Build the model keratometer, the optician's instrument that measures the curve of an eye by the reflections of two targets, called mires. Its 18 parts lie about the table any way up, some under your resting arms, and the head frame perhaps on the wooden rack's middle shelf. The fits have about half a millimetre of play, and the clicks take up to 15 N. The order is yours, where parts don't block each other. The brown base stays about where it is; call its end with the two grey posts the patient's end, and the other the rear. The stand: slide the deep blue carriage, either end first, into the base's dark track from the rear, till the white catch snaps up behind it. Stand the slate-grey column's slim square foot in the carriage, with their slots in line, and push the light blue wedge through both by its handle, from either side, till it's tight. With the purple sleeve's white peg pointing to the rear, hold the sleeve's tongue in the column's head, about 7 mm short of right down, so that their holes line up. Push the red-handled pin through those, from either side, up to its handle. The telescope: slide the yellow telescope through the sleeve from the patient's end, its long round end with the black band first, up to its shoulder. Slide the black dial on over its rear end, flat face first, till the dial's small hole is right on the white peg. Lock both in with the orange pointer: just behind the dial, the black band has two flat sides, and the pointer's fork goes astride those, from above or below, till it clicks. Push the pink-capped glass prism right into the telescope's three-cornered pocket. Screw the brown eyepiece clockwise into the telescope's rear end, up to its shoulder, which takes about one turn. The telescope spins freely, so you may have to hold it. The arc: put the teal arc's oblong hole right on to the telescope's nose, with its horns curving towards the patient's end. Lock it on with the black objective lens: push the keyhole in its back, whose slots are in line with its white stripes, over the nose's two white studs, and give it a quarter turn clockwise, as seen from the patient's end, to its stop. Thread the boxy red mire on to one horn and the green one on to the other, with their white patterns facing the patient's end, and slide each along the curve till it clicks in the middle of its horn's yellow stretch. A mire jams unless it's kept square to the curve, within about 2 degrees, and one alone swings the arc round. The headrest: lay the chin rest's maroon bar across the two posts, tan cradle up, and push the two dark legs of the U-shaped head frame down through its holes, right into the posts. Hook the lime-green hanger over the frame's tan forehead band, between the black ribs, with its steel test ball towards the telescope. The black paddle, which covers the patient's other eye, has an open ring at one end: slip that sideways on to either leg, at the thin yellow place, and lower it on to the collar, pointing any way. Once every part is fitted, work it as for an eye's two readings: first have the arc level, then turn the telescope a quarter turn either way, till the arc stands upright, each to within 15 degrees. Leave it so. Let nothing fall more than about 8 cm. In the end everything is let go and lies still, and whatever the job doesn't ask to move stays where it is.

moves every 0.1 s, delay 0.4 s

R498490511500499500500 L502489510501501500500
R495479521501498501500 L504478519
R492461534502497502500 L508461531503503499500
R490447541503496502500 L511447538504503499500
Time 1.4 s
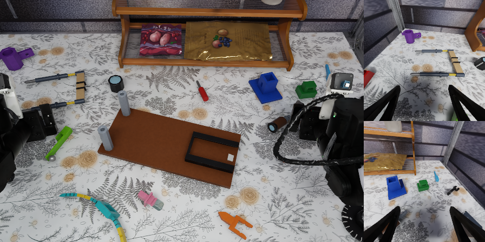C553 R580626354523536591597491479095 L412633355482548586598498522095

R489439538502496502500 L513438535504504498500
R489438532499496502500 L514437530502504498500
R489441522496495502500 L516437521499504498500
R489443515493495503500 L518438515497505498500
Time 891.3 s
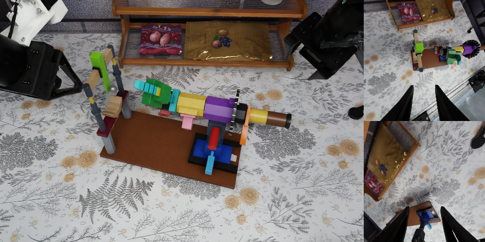C553 R562602360495595532565527430060 L457582327539583540589477461043

R542530506500515484500
R544530503501516482500
R540528501500514483500
R541528498500514482500
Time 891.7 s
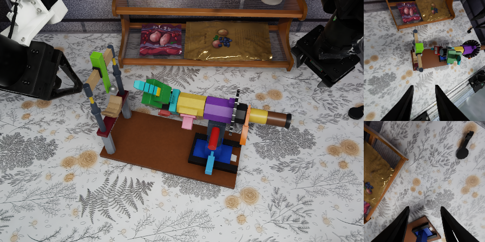C553 R572612363510595531559519421060 L457582327539583540589477461043

R543527496501514481500
R539523494501513482500
R539522492501513482500
R536518492502512482500
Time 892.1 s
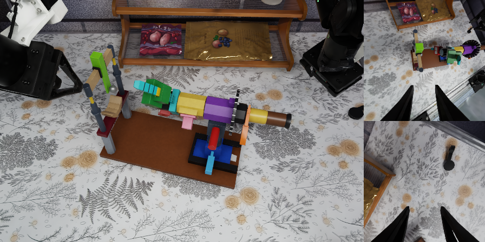C553 R583620364527592528551511415060 L457582327539583540589477461043

R534517490502511483500
R528514491501509485500
R524512494501507488500
R521512495501506490500
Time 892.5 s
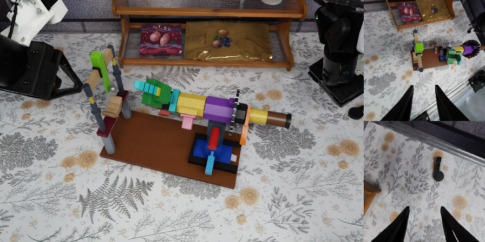C553 R592627363543587525543505410060 L457582327539583540589477461043

R519512494500505492500
R517513493499504493500
R515512494498504493500
R514512494498503493500
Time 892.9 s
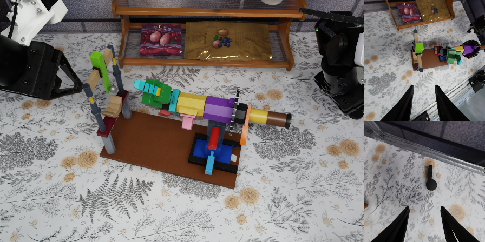C553 R599630362553581524537503407060 L457582327539583540589477461043

R514512493498503493500
R513512492497503494500
R511509493497502494500
R509507493497501495500
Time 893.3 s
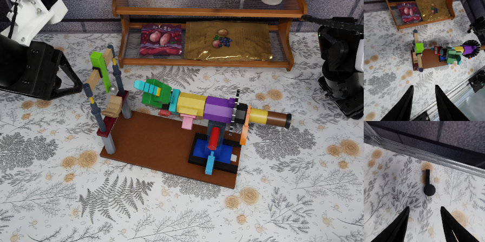C553 R602632362557579524535504406060 L457582327539583540589477461043

R507506493497501496500
R506506492496501496500
R506506492496501496500
R506505492496501496500
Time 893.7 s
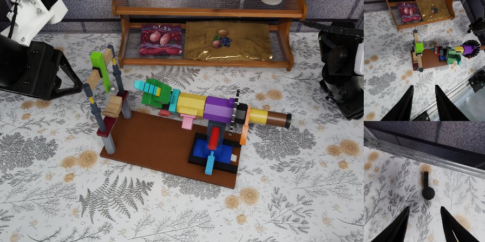C553 R604634362559577524533504406060 L457582327539583540589477461043

R505506493497501497500
R504504495498501498500
R502502497
hold
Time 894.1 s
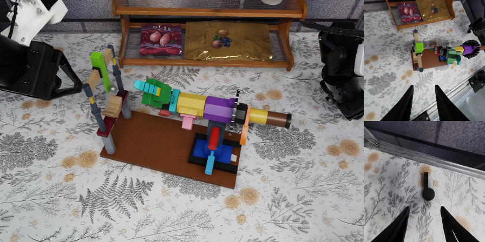C553 R605634362560576523533503406060 L457582327539583540589477461043

hold
hold
hold
hold
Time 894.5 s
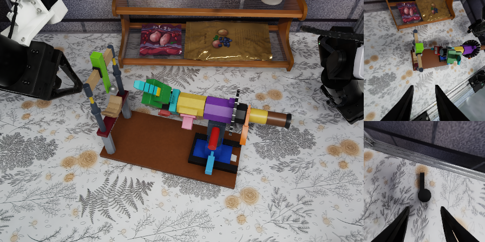C553 R606635360562576521532500405060 L457582327539583540589477461043

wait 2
R504506505500499501500
R507511508501498502500
R508513509501497503500
R507513508501497503500
R504512508501497503500
R503511507501498503500
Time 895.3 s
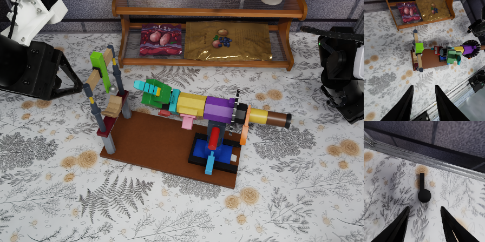C553 R607636360562575521532500405060 L457582327539583540589477461043

R502511506500498503500
R502510504500499503500
R502510503500499503500
R502510503500499503500
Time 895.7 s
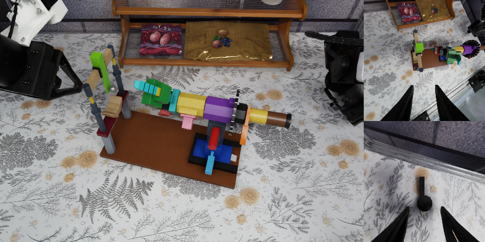C553 R610639362562575522533500406060 L457582327539583540589477461043

R501509503500499503500
R500507502500499503500
R498506502500498503500
R497504502500498503500
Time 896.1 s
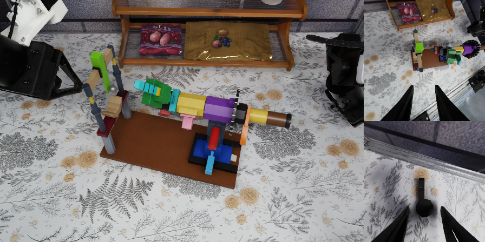C553 R612642362562576521532500405060 L457582327539583540589477461043

R497504502500498503500
R497503503
R497503502
R498502502
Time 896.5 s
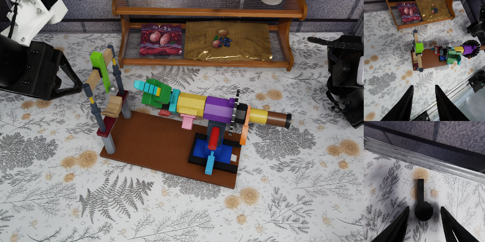C553 R613643362562576521532500405060 L457582327539583540589477461043

R498502502
hold
hold
hold
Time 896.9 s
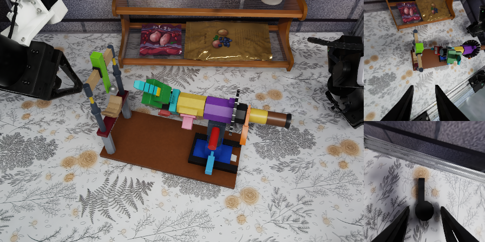C553 R612643362560577521533500406060 L457582327539583540589477461043

hold
hold
R501498501
hold
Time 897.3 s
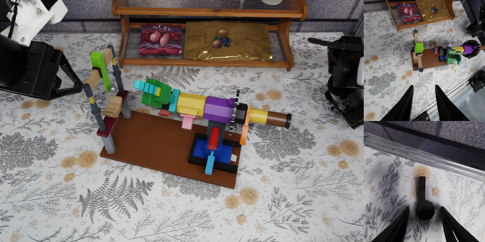C553 R612644362559578521534500406060 L457582327539583540589477461043

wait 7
R500499501500500499460
R500499501500500499460
R500499501500500499460
R500499500500500499468
R500499500500500499468
R500500500500501499468
hold
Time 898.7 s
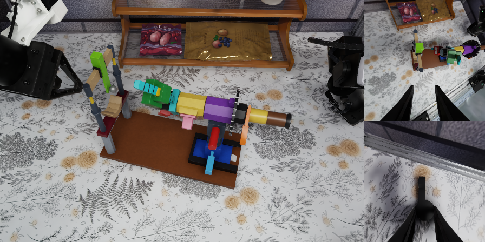C553 R612644362559578522534500406033 L457582327539583540589477461043

hold
hold
hold
hold
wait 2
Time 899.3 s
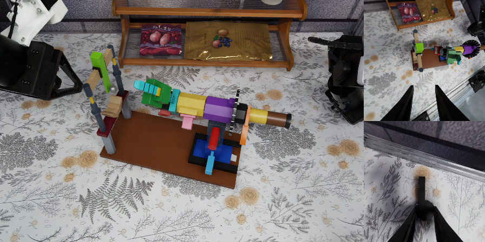C553 R612644363560577522534500406033 L457582327539583540589477461043

hold
hold
R500489499
R500478499
R497463501500498502490
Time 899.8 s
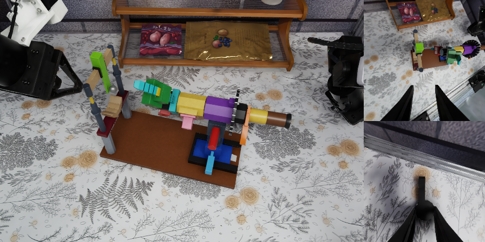C553 R613644363560577521533500406033 L457582327539583540589477461043

R495450502501496502490
R486434505501490504490
R477425507501485507490
R467425506499478507490
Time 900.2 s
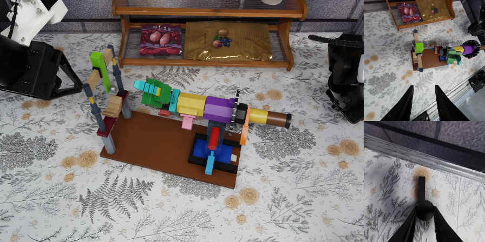C553 R613642363560577520533499406033 L457582327539583540589477461043

R461429501497474507490
R457435494495471505490
R457438491495470503490
R458440488496469501490
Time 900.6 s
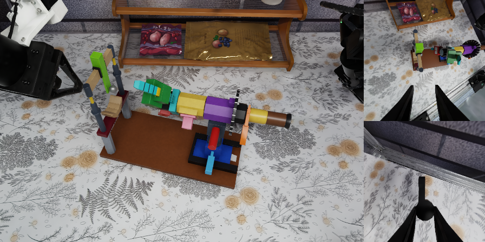C553 R610624366557578526539502408033 L457582327539583540589477461043

R458441487497469499490
R460443485498469496490
R461444484499469495490
R463447482500470493490
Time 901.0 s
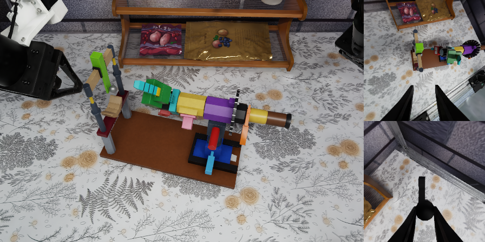C553 R599604368548579538560502420033 L457582327539583540589477461043

R465448481501470492490
R467450480502471490490
R468451480503471489490
R470452479504472488490
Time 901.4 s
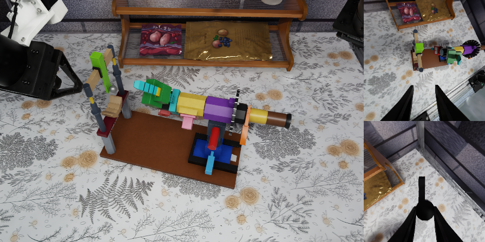C553 R589589365540578547577498437033 L457582327539583540589477461043

R472453479505473487490
R475454479505474486490
R477454479506475484490
R479455478507477483490
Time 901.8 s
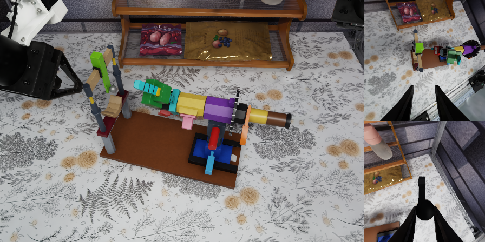C553 R579576361534575557591490459033 L457582327539583540589477461043

R481456477508477482490
R483456477509478481490
R485456477510479481490
R485456478511480480490
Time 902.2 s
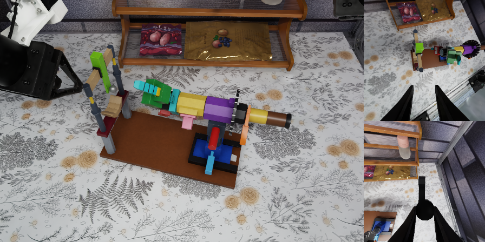C553 R569563355526568568596477485033 L457582327539583540589477461043

R486456479512481480490
R487456480513483480490
R488455480514484480490
R490456480514485479490
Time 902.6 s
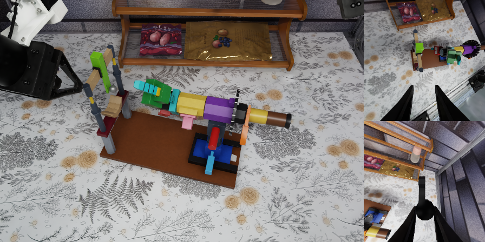C553 R564554349523561576593463502033 L457582327539583540589477461043

R491457480515486479490
R493458479515487479490
R494460479516488478490
R495462478515490477490
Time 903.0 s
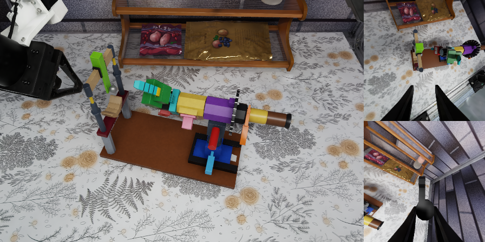C553 R558544342519549585579441516033 L457582327539583540589477461043

R495464478515492477490
R498471486512495484490
R502481493509498491490
R504488498506500497490
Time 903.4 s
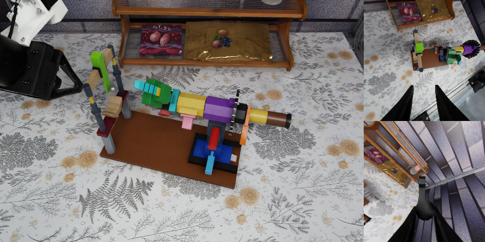C553 R554533335515534593562424518033 L457582327539583540589477461043

R502492499504499499490
R501492498504499501490
R500493498504498502490
R500494498503498503490
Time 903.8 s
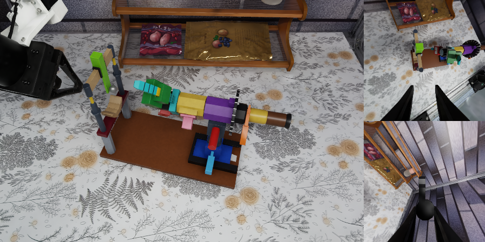C553 R552527331514524596547413515033 L457582327539583540589477461043

R500495498502498502490
R499497499
R498499500
R498501501
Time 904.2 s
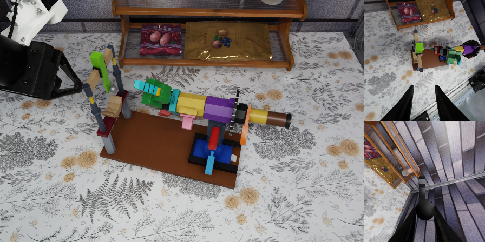C553 R553526331515522596545412513033 L457582327539583540589477461043

R498501501
hold
R498493492503500493490
R497486485507499486490
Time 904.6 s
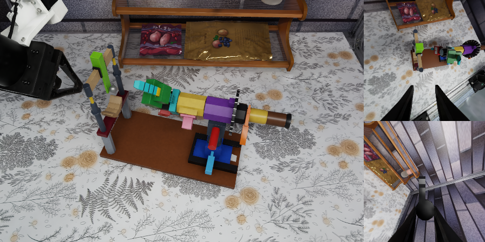C553 R553525331514520597546412511033 L457582327539583540589477461043

R497481477510500480490
R501478474511503477490
R504480473510507476490
R505485474508510476490
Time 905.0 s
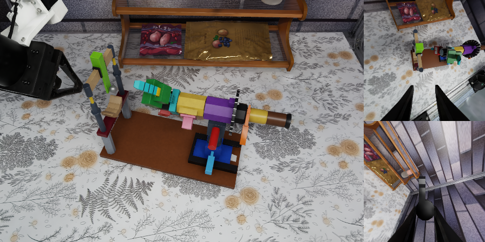C553 R552525330513519597544411512033 L457582327539583540589477461043

R503496474504512477490
R501503474501514478490
R491509477499509481490
R483512480498504485490
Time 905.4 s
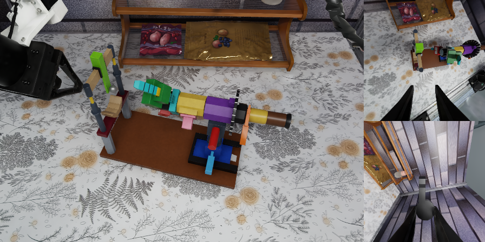C553 R549520323510507599527404504033 L457582327539583540589477461043

R482510484497500489490
R477511486498497491490
R470515487498495491490
R462519487499492490490
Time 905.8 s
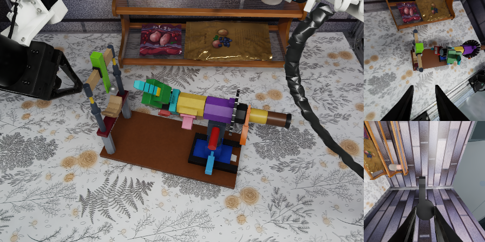C553 R545522315515499599503400499033 L457582327539583540589477461043

R471515491499494492490
R471517491500494494490
R471518490500494496490
R463522487500493496490
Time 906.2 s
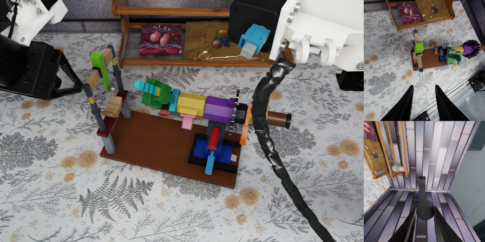C553 R536526309509500600493400500033 L457582327539583540589477461043

R469519490500494496490
R470521490500496498490
R471523490500496500490
R465528488500495501490
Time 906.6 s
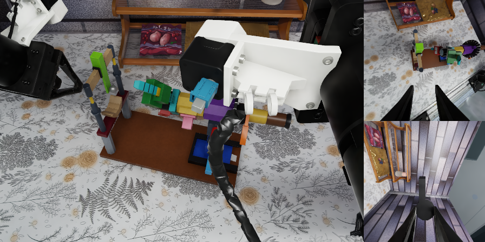C553 R528530307503500600488401500033 L457582327539583540589477461043

R472523490500496500490
R473524492500497499490
R473525493
R468532493500498499490
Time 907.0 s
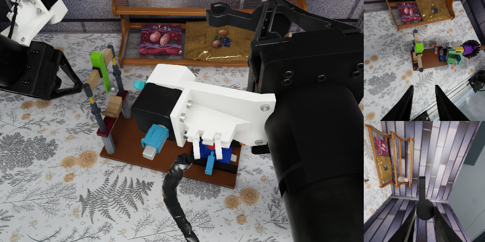C553 R519536304497500600487401499033 L457582327539583540589477461043

R473528493
R475529496500499498490
R477529498500500499490
R473536499500501498490
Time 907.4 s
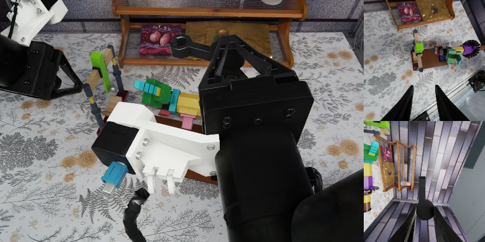C553 R509544301493500600486401499033 L457582327539583540589477461043

R478531499
R480533502500501499490
R483533506500503503490
R480539509499504504490
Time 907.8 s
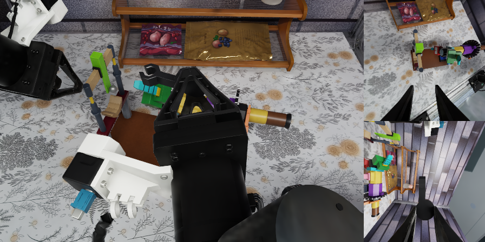C553 R501553300492500600483401498033 L457582327539583540589477461043

R484533507500503502490
R487534509500504503490
R489534513500504506490
R487541517500506507490
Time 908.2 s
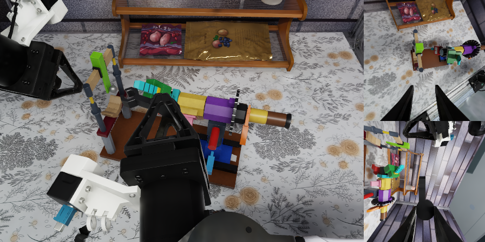C553 R495561301493500600482402499033 L457582327539583540589477461043

R490534512499504504490
R486531513500500505490
R482529515500496507490
R475536520501494506490
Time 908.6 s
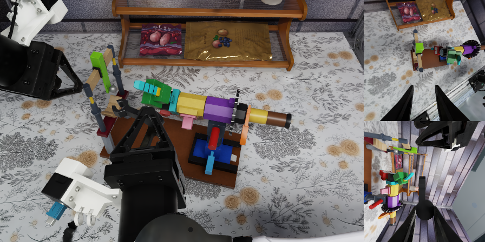C553 R490573305498500600484401500033 L457582327539583540589477461043

R477532515501494502490
R477530516500493503490
R479524516500493506490
R480524519499493507490
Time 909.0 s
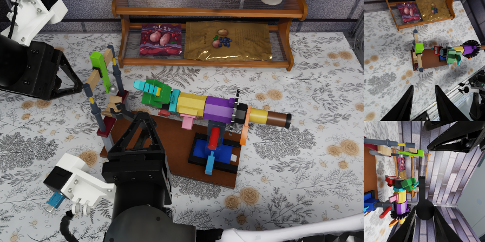C553 R487581310500500600490400500033 L457582327539583540589477461043

R480525517499494506490
R482517516499495505490
R485509514500496504490
R488504514500497503490
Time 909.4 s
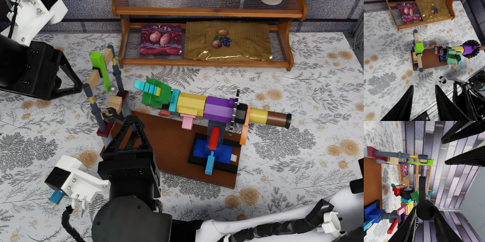C553 R482590315496499600492400499033 L457582327539583540589477461043

R491503512500498502490
R491504510
R491504509
R491505509
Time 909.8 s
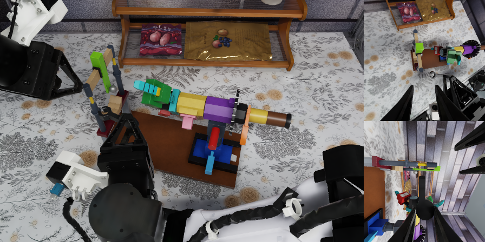C553 R479595321492500600495400499033 L457582327539583540589477461043

R492506510
R493506507
R493507504
R493506502
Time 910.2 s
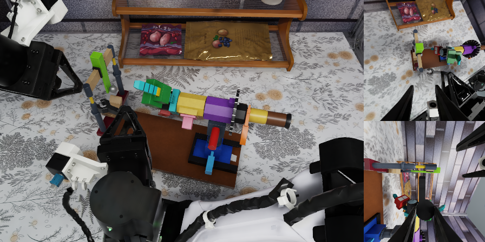C553 R478595324492499600496400499033 L457582327539583540589477461043

R493506501
R494506501
R494507501
R496507501
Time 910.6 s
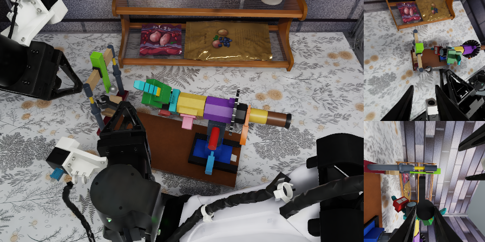C553 R477594326492499600497400499033 L457582327539583540589477461043

R497505500
R499502500
hold
hold
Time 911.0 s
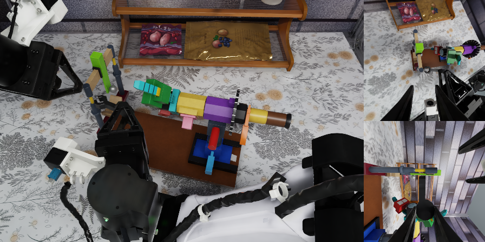C553 R476595326491499600497400499033 L457582327539583540589477461043

hold
hold
hold
hold
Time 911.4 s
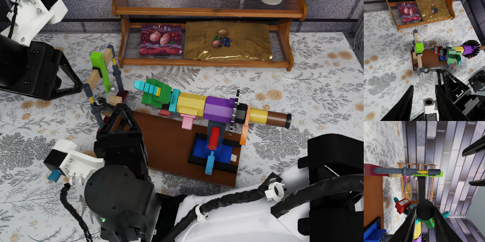C553 R476596326491500600496400500033 L457582327539583540589477461043

hold
R499499502
R497499503
R496499504
R496501504
R498502503
R499502502
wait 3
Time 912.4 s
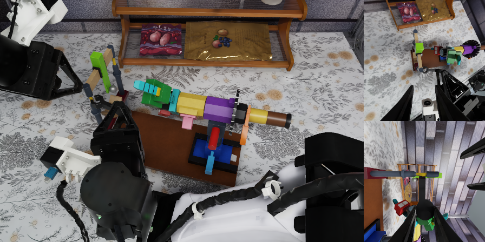C553 R475596327491500600497400499033 L457582327539583540589477461043

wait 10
R499500500
R498500501
R497500501
R497500502
R496500502
R496500502
R496500502
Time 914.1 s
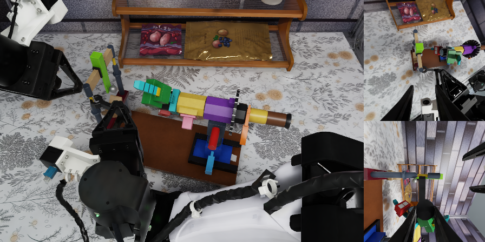C553 R474596327491500600496400499033 L457582327539583540589477461043

R496501503
R496501503
R496501502
R497501501
